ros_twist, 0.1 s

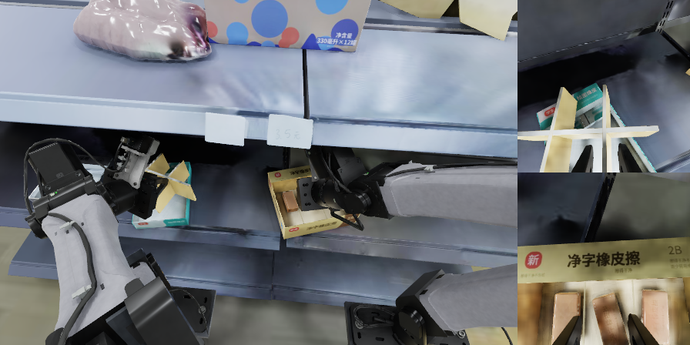R 262 -57 51, 58 20 -79, 28 -96 -4, 43. L 213 265 113, 79 -27 -55, -34 -94 -4, 24. Camera -125 41 574, 64 3 -77, 8 -100 2

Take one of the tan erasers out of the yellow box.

right_twist: {linear: {x: -0.003, y: 0.002, z: 0.002}, angular: {x: 0.00, y: 0.00, z: 0.00}}
right_gripper: {position: 0.043}
left_twist: {linear: {x: 0.000, y: 0.000, z: 0.000}, angular: {x: 0.00, y: 0.00, z: 0.00}}
left_gripper: {position: 0.023}
